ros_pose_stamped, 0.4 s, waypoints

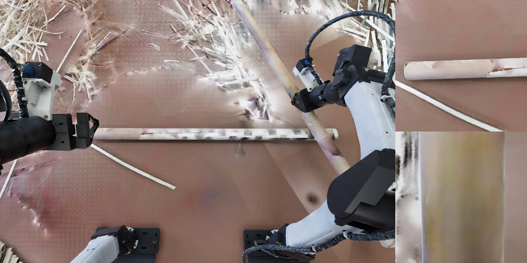R 435 -318 92, 31 15 -94, 39 -92 -2, 37. L 278 269 312, 49 -1 -87, -3 -100 0, 93. Camera 137 -8 713, 29 3 -96, 1 -100 -3
right_pose: {position: {x: 0.4348, y: -0.3183, z: 0.0919}, orientation: {x: -0.965, y: -0.197, z: -0.167, w: 0.044}}
right_gripper: {position: 0.0375}
left_pose: {position: {x: 0.2777, y: 0.2686, z: 0.3121}, orientation: {x: 0.968, y: -0.013, z: 0.252, w: 0.002}}
left_gripper: {position: 0.0932}

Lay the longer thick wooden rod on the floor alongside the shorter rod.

right_pose: {position: {x: 0.4163, y: -0.1440, z: 0.0983}, orientation: {x: -0.887, y: -0.427, z: -0.154, w: 0.081}}
right_gripper: {position: 0.0256}
left_pose: {position: {x: 0.2776, y: 0.2685, z: 0.3122}, orientation: {x: 0.968, y: -0.013, z: 0.252, w: 0.002}}
